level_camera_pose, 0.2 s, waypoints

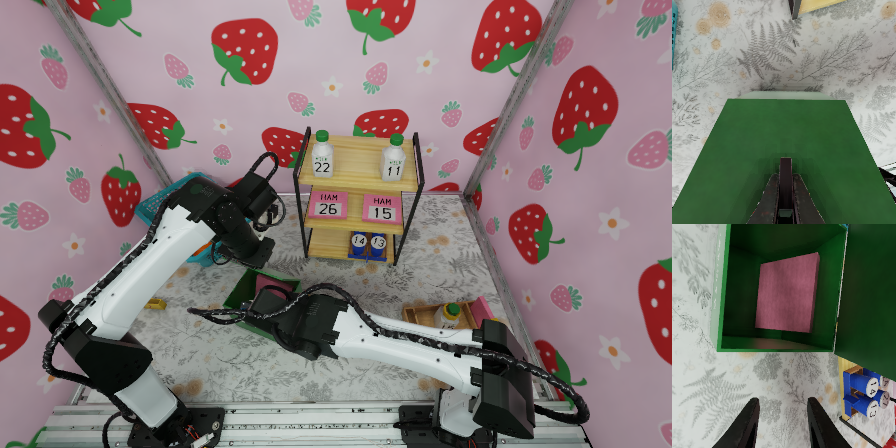R -96 618 252, -23 81 54, 22 -50 84, 34. L -180 553 340, 5 99 16, 93 1 -35, 9. Camera 791, 0 77 63, 100 0 0
R476655313477581554522450584034 L455638335505599516593501465009

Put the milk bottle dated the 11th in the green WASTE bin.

R487651314458577547522459588034 L455638335506598516593500464002
